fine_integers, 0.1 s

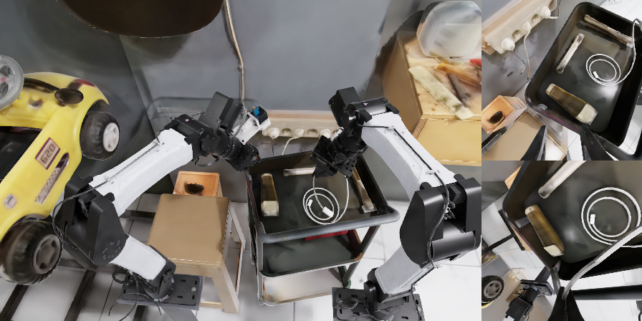R 264 -112 181, 4 41 -91, -38 -84 -39, 2. L 290 51 206, 40 -46 -79, -73 -69 4, 35. Camera -247 -16 887, 60 11 -79, 10 -99 -6
26406,-11209,18084,-26679,5339,602,225,29048,5104,20585,25126,-10620,8318,3518

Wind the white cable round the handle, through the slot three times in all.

24170,-11363,18172,-27829,2081,-768,0,30692,2386,20304,21826,-13817,8414,3522
